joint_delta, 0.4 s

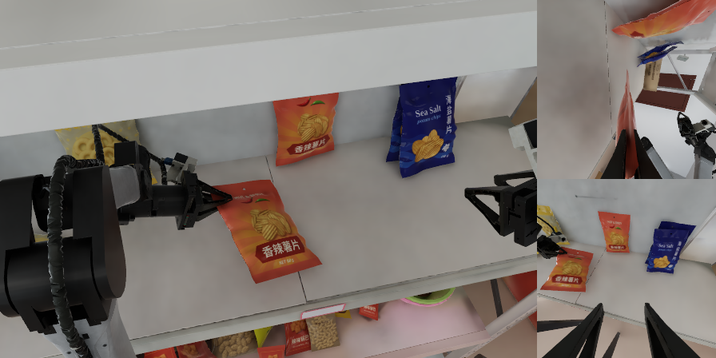R joints -41 50 60 -61 -49 -43, 232 -262 279, 80 30 -51, 35 -94 0, 53. L joints 7 109 64 -28 68 -17, 376 116 104, 21 -91 -36, 7 -36 93, 9. Camera -63 69 682, 64 -5 -76, -8 -100 0

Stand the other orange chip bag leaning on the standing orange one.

R500500500501500500501 L479439605358499523497
